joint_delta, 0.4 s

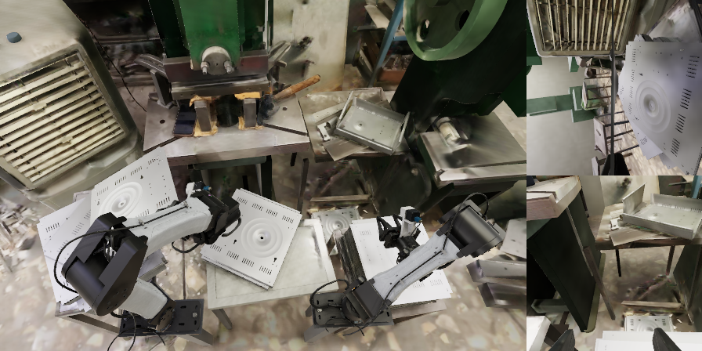R joints -62 129 27 55 -67 -37, 273 -436 -16, 94 19 -29, 16 -98 -13, 59. L joints -40 87 47 -73 -66 -28, 236 253 155, 47 80 -38, -14 -36 -92, 2. Camera -123 0 880, 54 -3 -84, -4 -100 1

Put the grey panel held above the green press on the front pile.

R613479532608491449506 L429273465688439883498
